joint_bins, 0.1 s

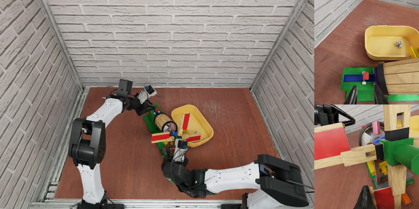R joints 75 91 40 16 53 53, 225 16 138, 89 27 -36, 13 -92 -38, 0. L joints -12 111 86 -25 41 38, 458 97 169, 34 -73 -59, -91 -42 0, 23. Camera -131 70 901, 63 0 -77, 0 -100 0

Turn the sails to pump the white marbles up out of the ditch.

134 120 128 116 132 133 0 128 128 128 128 128 128 62
